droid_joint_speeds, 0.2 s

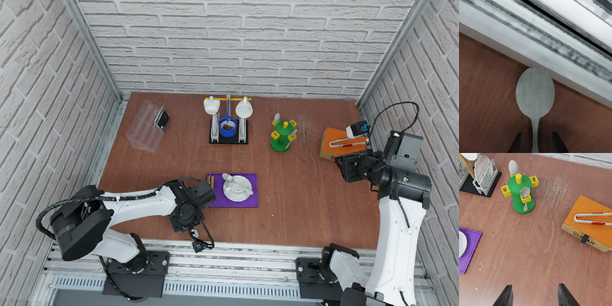R joints -17 54 69 -64 -24 -25, 250 -309 295, 68 21 -70, 29 -96 -1, 40. L joints -51 80 38 -48 -2 100, 124 154 28, 1 2 -100, -48 88 1, 24. Camera -150 -5 932, 54 3 -84, 4 -100 -1

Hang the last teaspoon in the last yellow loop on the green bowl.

[0.00, 0.00, 0.00, 0.00, 0.00, 0.00, 0.57, 0.00, 0.08, -0.07, 0.15, 0.00, 0.00, 0.74]
